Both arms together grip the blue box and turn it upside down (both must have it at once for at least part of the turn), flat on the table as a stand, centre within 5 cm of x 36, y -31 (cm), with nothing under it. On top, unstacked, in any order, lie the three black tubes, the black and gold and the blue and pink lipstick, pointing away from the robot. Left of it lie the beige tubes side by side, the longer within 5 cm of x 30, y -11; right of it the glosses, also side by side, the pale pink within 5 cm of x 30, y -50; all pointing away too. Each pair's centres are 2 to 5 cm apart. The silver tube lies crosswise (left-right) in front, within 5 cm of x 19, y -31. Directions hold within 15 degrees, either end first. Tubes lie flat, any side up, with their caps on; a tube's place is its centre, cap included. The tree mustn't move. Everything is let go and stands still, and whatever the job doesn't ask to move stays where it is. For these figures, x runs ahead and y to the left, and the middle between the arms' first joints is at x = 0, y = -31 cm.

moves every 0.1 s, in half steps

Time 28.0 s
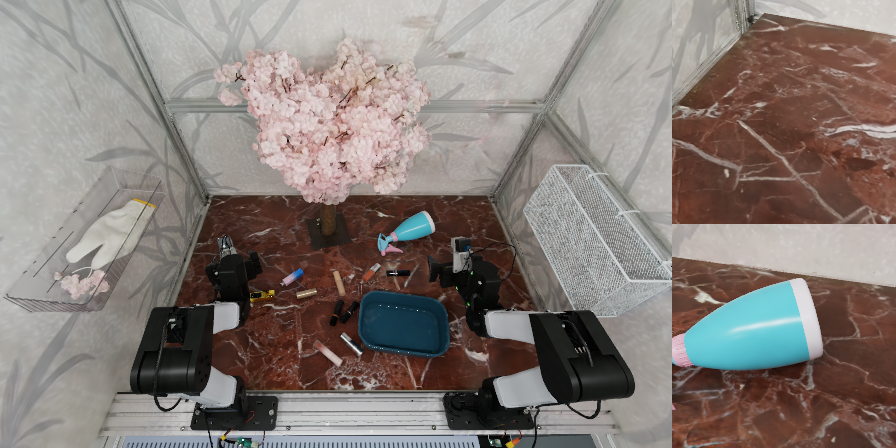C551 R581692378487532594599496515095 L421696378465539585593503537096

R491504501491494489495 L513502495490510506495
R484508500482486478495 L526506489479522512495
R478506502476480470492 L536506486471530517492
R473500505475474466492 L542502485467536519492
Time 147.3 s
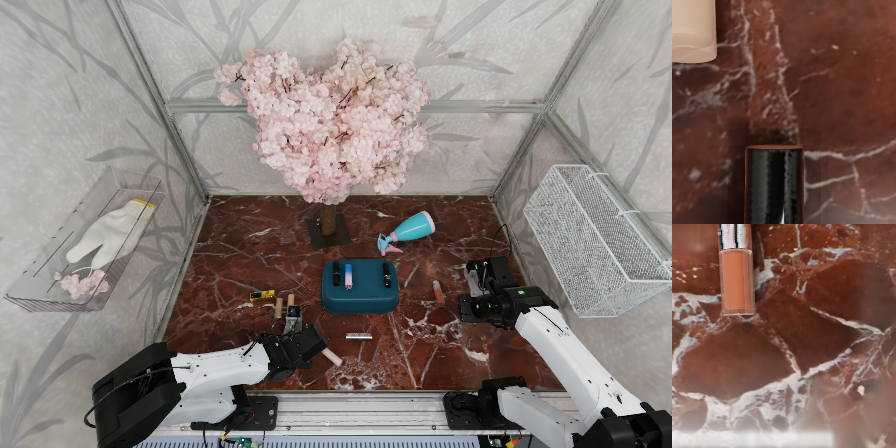C551 R587697336501594535600500498038 L472722320502589546600500496019

L500500500500500500495
L500476500500500500506
L500454500
L500432500
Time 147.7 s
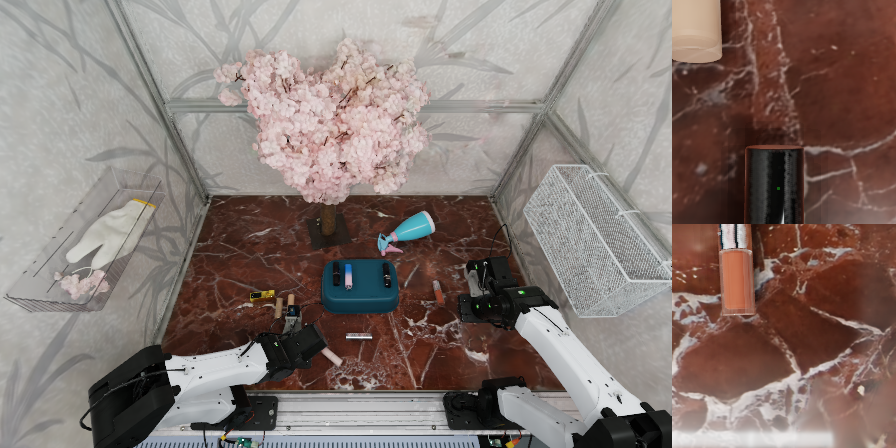C551 R587697336501594535600500498038 L472719320503589546600499496019

L501422502
L492448498
L484476493497500506500
L483494491495500507500
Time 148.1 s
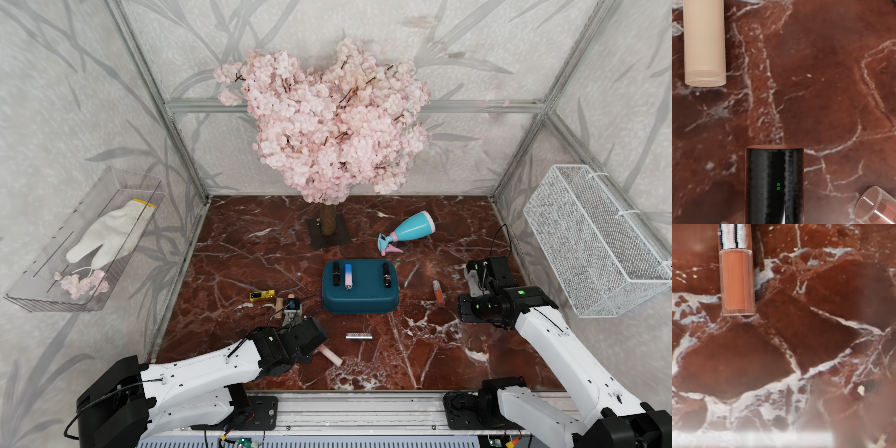C551 R587697336501594535600500498038 L473712320503589546600498496019

L490494494
L495492499
L498490501
L502490503
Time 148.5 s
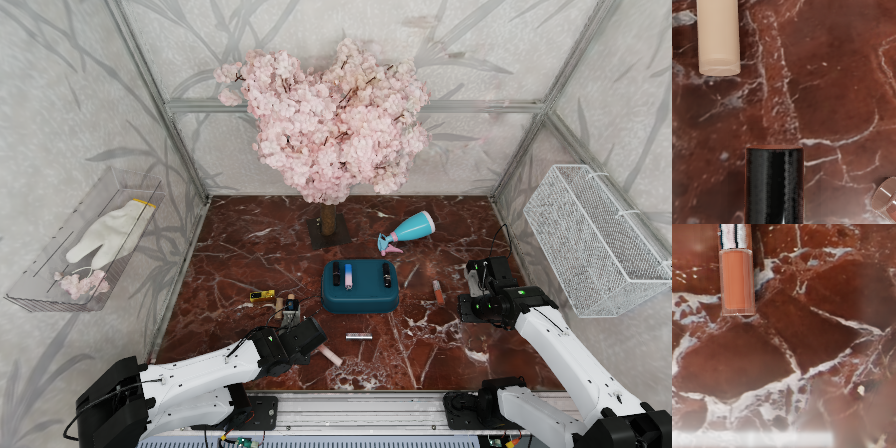C551 R587697336501594535600500498038 L471712319502590544600500496019

L505490504
L504494502
hold
hold
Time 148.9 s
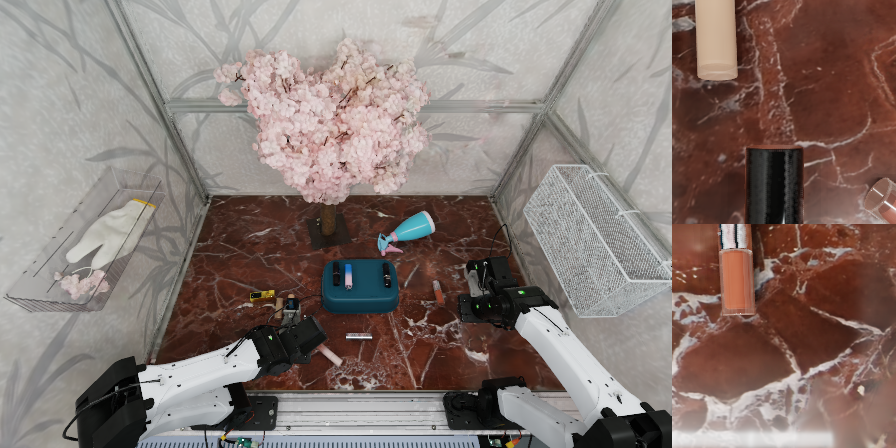C551 R587697336501594535600500498038 L472711320502589545600500496019

hold
L517480518
L532460535
L542448545
L545448545501500502500
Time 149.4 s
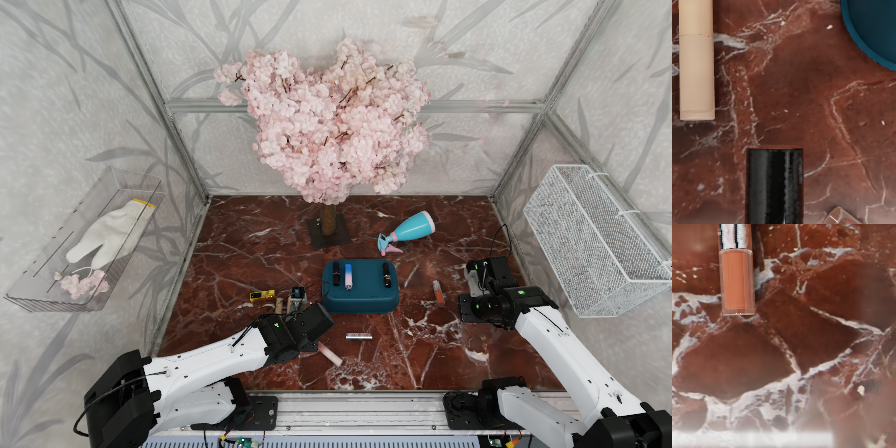C551 R587697336501594535600500498038 L477705325503589546600498497019

L542454540
L538460538496500505500
L541464543496500505500
L543470546496500505500
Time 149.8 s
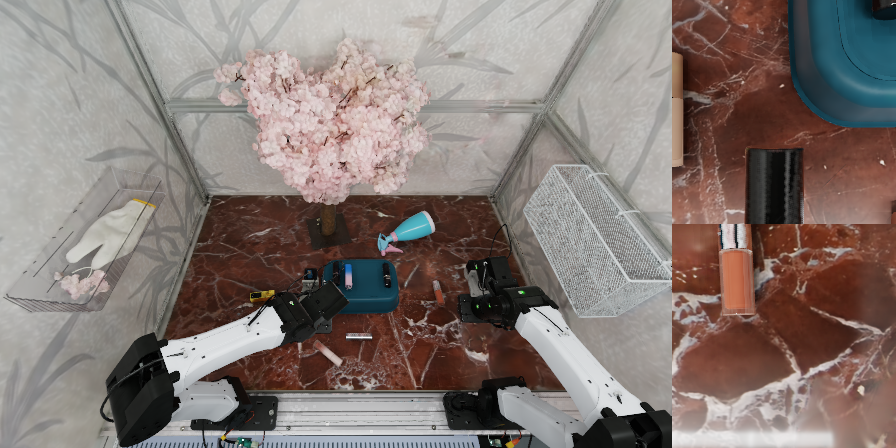C551 R587697336501594535600500498038 L486695333503588547600498498019

L545476545496500505500
L549484548496500505500
L553492550495500503500
L554498552
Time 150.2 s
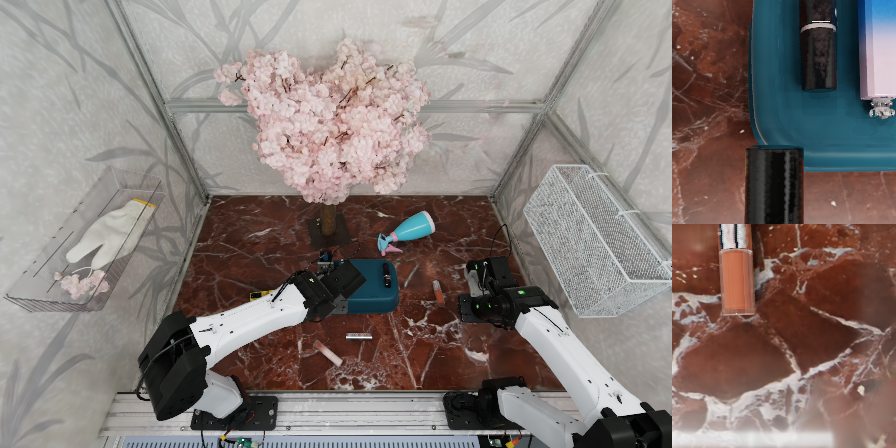C551 R587697336501594535600500498038 L495690342502588547600499499019

L555504554
L557508554
L557510554
L558512556
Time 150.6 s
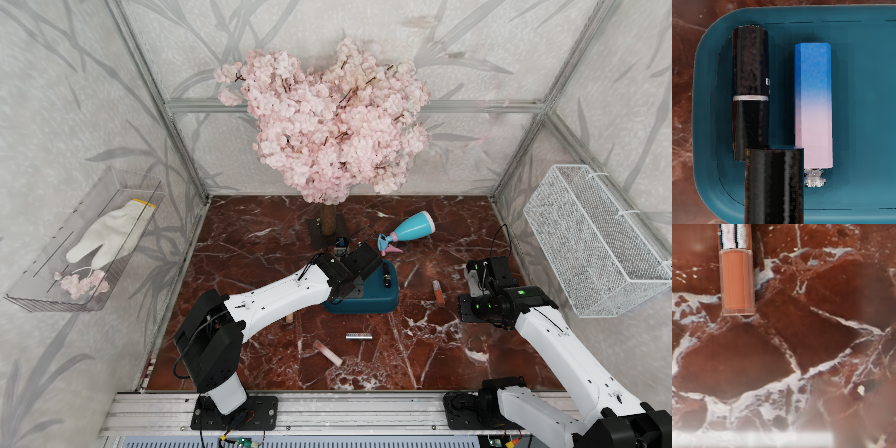C551 R587697336501594535600500498038 L503690351502588547600499499019

L558514556497500502500
L556512555
L553526550
L544536544496500505500
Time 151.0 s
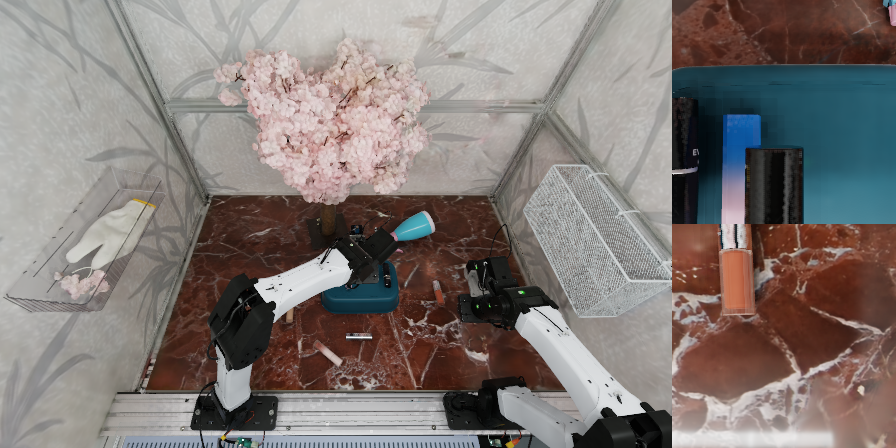C551 R587697336501594535600500498038 L514690362502588547600498499019

L530540531496500505500
L516548516496500505500
L507548508
L507548508
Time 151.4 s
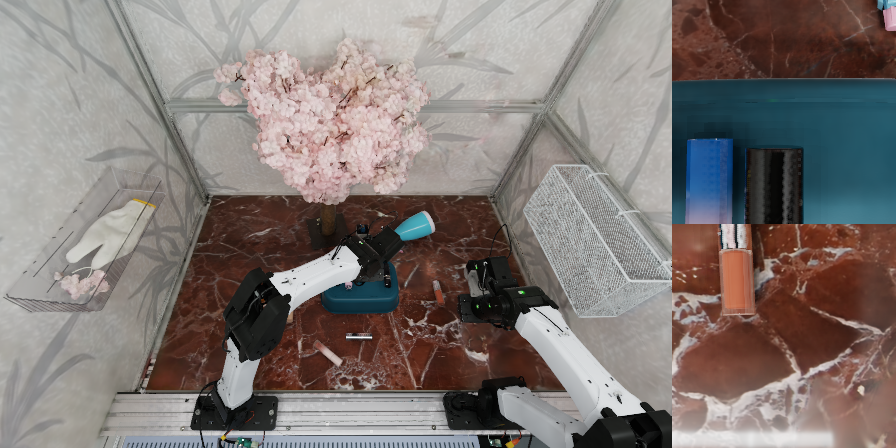C551 R587697336501594535600500498038 L517694365501589546600499499019

L507552508
L503552505
L502548503
L501546502
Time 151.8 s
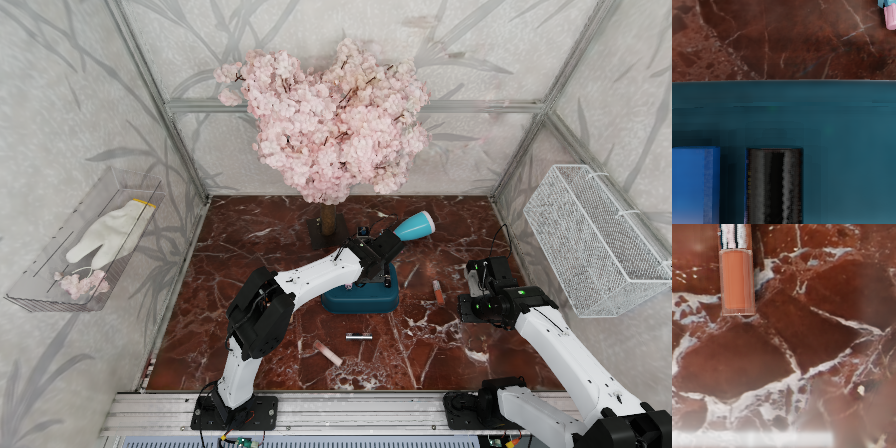C551 R587697336501594535600500498038 L518697365501589546600499499019

L498546501
L498550501
L498550501
L501544502
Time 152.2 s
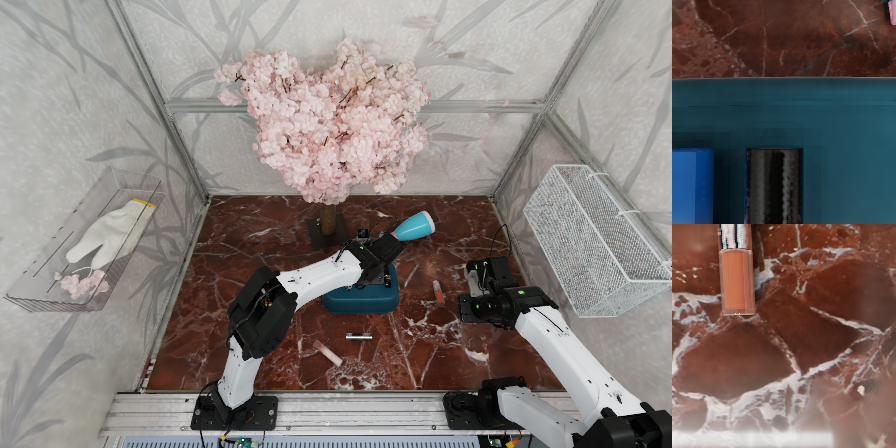C551 R587697336501594535600500498038 L518699365501589547600499499019

L498538501
L498532501
L497532499
L496532498
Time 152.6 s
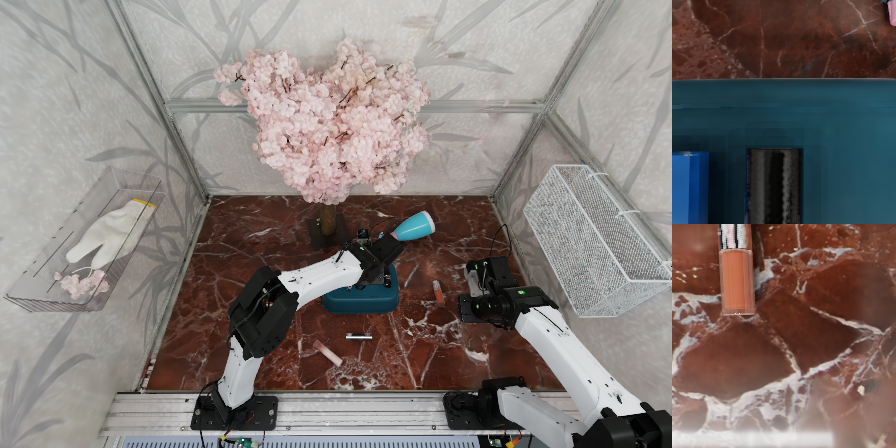C551 R587697336501594535600500498038 L518700365502588547600499499019

L496532498
L496528498
L498516501
L501504502
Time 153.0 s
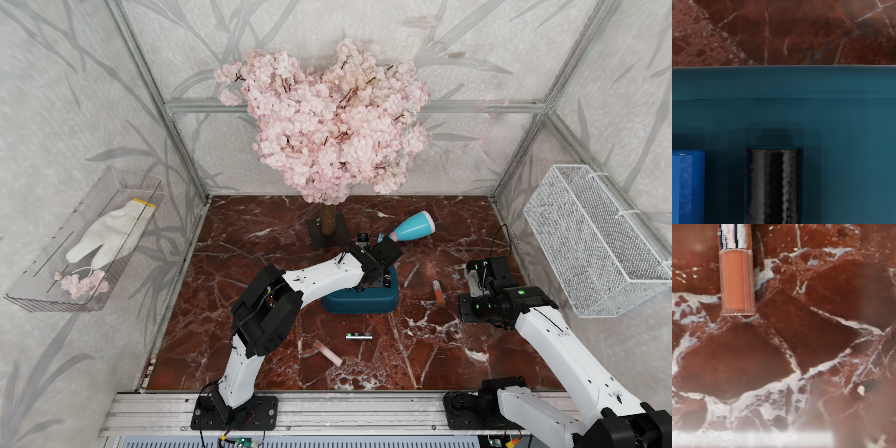C551 R587697336501594535600500498038 L518704365500589545600501499019

hold
hold
hold
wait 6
L500498500500500500514
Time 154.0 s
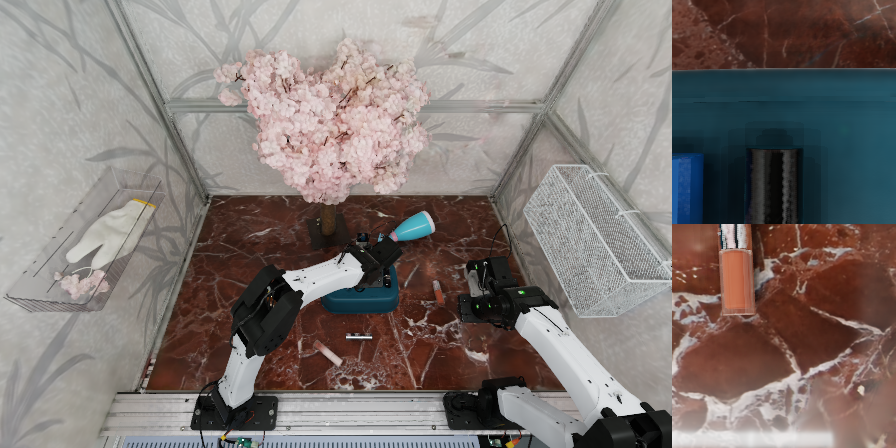C551 R587697336501594535600500498038 L518704365500589546600500499019

L500500500500500500509
L500498500500500500505
hold
hold
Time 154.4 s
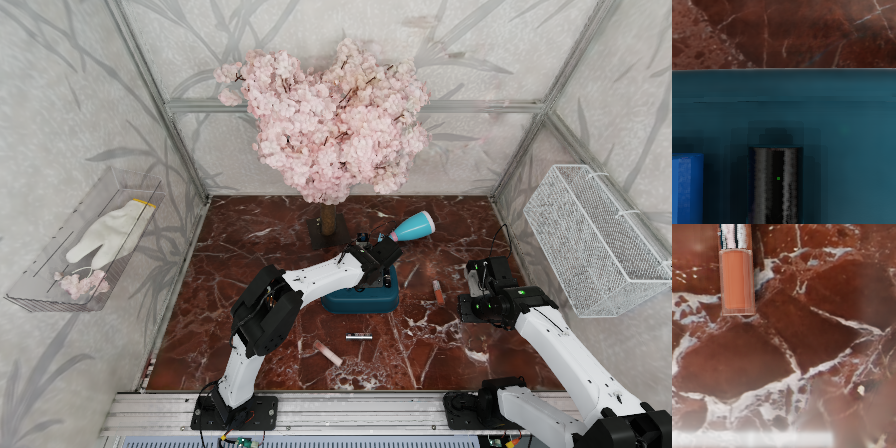C551 R587697336501594535600500498038 L518704365500589546600500499029

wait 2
L499470498498500501500
L499442498497502502500
R471502494498492501500 L482428490489514509500
R441504486494484501500 L462430478482526517500
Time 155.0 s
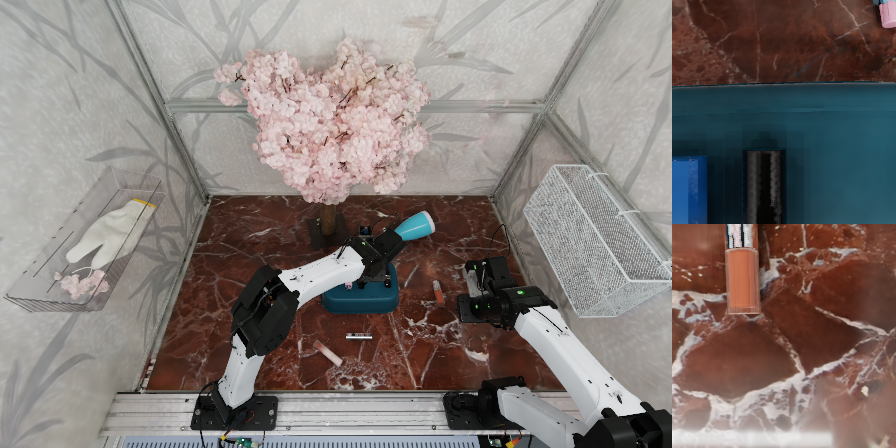C551 R585697336499594535600500502038 L518697366501590544600501496029

R419504480491478501500 L432462459475534524500
R416506480487480501500 L416478447472540523500
R421502484488486500500 L413486442473544518500
R421498488491488501500 L411498443472548516500
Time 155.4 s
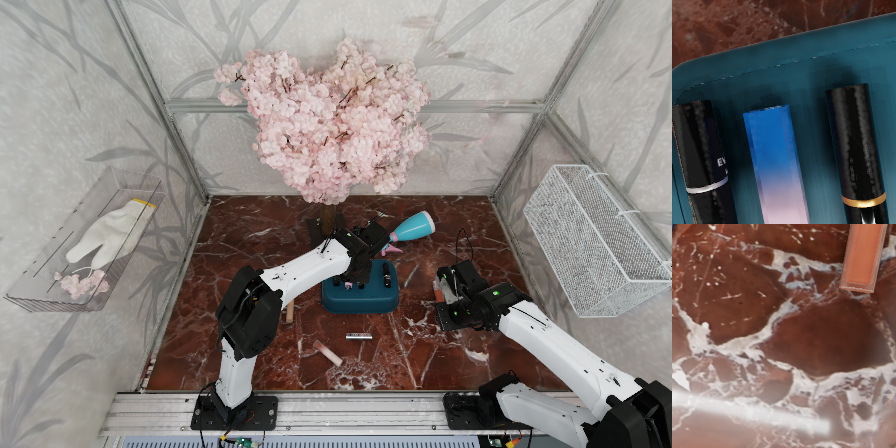C551 R570699331494596527598501519038 L506695361497595532597510478029

R421496491493488500500 L416504447474550511505
R419496489492486498500 L419506453475550508505
R419496492492486498500 L418506455476550503505
R418496490492486498500 L421504460478552499500
